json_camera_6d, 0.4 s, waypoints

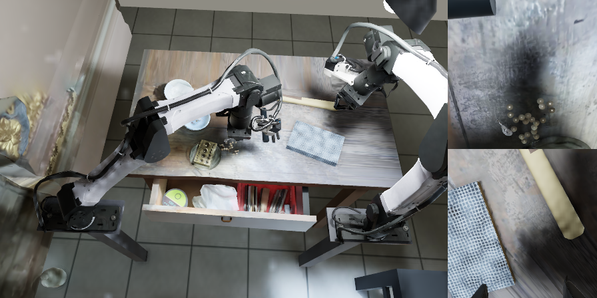R 344 -142 917, -24 27 93, 66 -67 36, 50. L 41 -38 942, -3 46 89, -5 89 -46, 7. Camera 886, 1 -45 -89
{"right": {"position": [0.344, -0.142, 0.917], "rotation": [-0.717, -0.696, 0.018, 0.655, -0.665, 0.358], "gripper": 0.050}, "left": {"position": [0.041, -0.038, 0.942], "rotation": [0.998, 0.059, 0.005, -0.050, 0.885, -0.462], "gripper": 0.007}}

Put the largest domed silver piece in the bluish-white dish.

{"right": {"position": [0.344, -0.142, 0.917], "rotation": [-0.717, -0.696, 0.019, 0.655, -0.665, 0.359], "gripper": 0.050}, "left": {"position": [-0.070, -0.103, 0.963], "rotation": [0.864, 0.462, -0.200, -0.502, 0.759, -0.415], "gripper": 0.004}}
